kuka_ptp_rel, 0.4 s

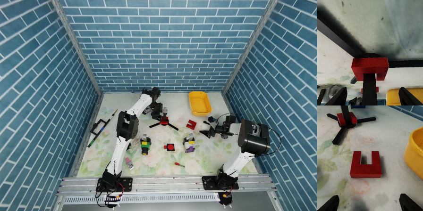R joints -21 105 46 -10 -61 -70, 353 -282 39, 46 76 -46, 86 -50 4, 86. L joints -25 140 131 -72 22 -110, 432 29 76, -4 -40 -91, 99 -13 2, 75. Camera -127 61 877, 64 -2 -77, -2 -100 1

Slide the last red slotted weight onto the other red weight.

R: PTP_REL {A1 0.30, A2 0.37, A3 0.12, A4 0.27, A5 0.31, A6 0.22}
R: GRIP(84.4)
L: PTP_REL {A1 -0.02, A2 0.12, A3 0.19, A4 -0.12, A5 -0.01, A6 -0.02}
L: GRIP(74.8)
